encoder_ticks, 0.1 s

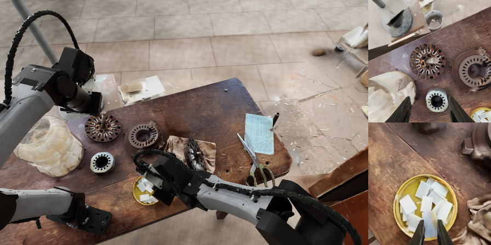R joints 67 104 56 -5 -9 -10, 148 101 51, 9 60 -79, 99 -17 -2, 18. L joints 0 73 72 -67 -12 -9, 279 345 221, 37 21 -90, 23 -96 -13, 49. Camera -48 -48 772, 53 15 -83, 27 -96 0
2807,3236,2687,1990,1947,1932,18,2045,2876,2870,1285,1908,1940,49

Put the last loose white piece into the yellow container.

2828,3277,2614,2229,1952,1963,15,2045,2876,2870,1285,1908,1940,50
